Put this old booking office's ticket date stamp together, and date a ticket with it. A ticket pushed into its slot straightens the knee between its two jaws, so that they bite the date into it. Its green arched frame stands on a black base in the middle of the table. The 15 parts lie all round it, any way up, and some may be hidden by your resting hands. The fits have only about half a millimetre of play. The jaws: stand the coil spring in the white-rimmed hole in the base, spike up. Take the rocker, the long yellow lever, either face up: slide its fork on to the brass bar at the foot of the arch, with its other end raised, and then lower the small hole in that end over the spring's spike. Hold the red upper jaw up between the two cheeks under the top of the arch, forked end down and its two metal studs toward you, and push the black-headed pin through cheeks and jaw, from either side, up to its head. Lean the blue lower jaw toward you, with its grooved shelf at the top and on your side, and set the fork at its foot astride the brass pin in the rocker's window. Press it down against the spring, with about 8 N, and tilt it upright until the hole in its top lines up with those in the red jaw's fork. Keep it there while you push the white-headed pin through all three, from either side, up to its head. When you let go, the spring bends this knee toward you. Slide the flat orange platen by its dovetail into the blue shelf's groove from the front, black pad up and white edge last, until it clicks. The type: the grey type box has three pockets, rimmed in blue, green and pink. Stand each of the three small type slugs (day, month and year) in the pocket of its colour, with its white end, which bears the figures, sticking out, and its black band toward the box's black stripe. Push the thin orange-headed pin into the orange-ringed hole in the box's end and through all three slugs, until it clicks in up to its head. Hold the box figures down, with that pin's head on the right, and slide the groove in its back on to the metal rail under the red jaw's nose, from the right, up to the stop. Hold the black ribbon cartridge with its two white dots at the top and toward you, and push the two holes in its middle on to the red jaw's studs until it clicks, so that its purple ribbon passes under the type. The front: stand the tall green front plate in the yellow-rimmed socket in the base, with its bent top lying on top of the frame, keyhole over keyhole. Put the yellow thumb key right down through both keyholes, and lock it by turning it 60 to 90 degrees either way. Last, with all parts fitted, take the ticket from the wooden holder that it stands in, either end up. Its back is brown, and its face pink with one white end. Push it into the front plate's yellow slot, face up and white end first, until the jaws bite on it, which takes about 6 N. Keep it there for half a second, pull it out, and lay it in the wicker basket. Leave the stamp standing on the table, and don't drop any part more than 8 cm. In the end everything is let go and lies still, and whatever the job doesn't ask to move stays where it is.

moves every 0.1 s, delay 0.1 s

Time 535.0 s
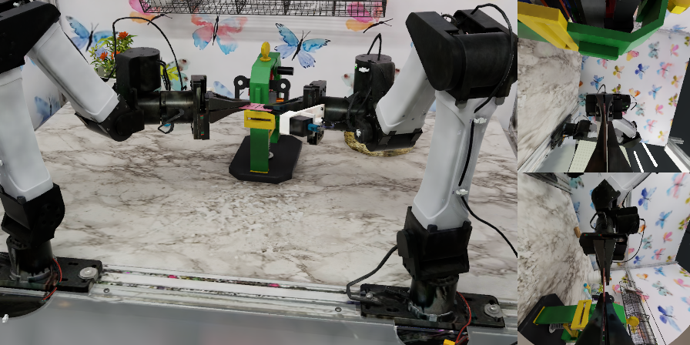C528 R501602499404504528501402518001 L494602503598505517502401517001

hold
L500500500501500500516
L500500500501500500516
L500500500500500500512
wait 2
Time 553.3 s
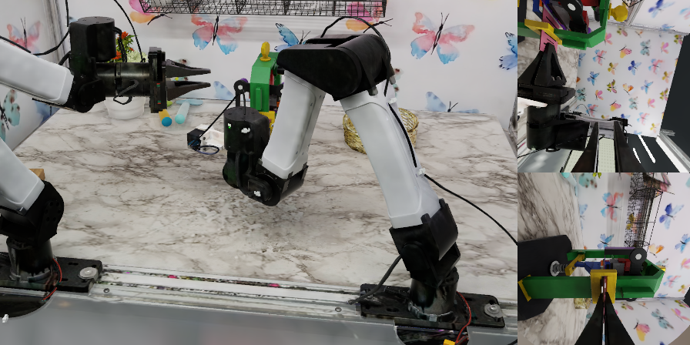C528 R498619522514500599502400499001 L478589500599506516503401516016

R495499492
R495499490
R495499489
R496499489499499501500
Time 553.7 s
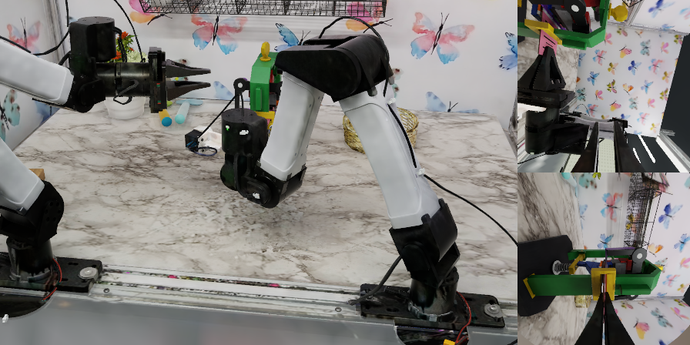C528 R497619521514499599502400499001 L478589500599506516503401516016

R496498489
R496498489
R497497487499497501500
R497496485498495501500
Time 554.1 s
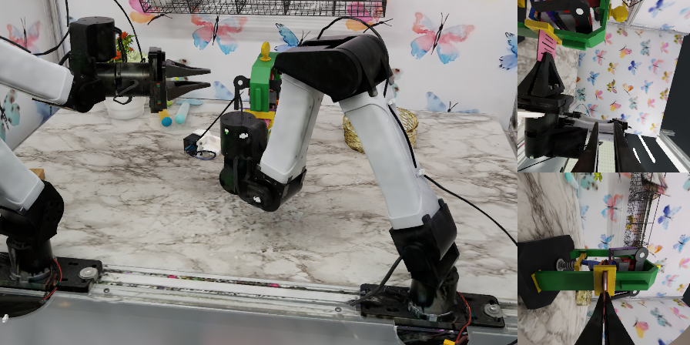C528 R497620518514500599502400500001 L478589500599506516503401516016

R497496484497493502500
R496496485497492502500
R497496486497492502500
R498496486497492502500
